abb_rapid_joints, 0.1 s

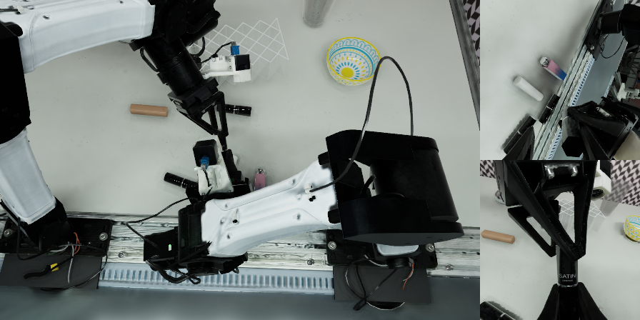R joints 96 107 62 -58 70 93, 128 -7 107, 95 2 -33, 9 -98 19, 19. L joints -40 107 82 -71 46 13, 175 7 126, -52 -50 -69, -54 -42 72, 47. Camera -118 -41 699, 38 1 -92, 4 -100 1
T_ROB_R: MoveAbsJ [96.0,107.5,61.8,-58.3,69.8,93.1], vmax, fine, tool0;
T_ROB_R: g_MoveTo 18.9;
T_ROB_L: MoveAbsJ [-39.5,107.0,81.8,-71.2,45.8,13.3], vmax, fine, tool0;
T_ROB_L: g_MoveTo 47.0;

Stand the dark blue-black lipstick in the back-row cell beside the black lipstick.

T_ROB_R: MoveAbsJ [96.0,107.4,61.7,-58.3,70.2,92.9], vmax, fine, tool0;
T_ROB_R: g_MoveTo 6.3;
T_ROB_L: MoveAbsJ [-40.7,105.1,80.6,-70.4,47.1,11.5], vmax, fine, tool0;
T_ROB_L: g_MoveTo 47.5;
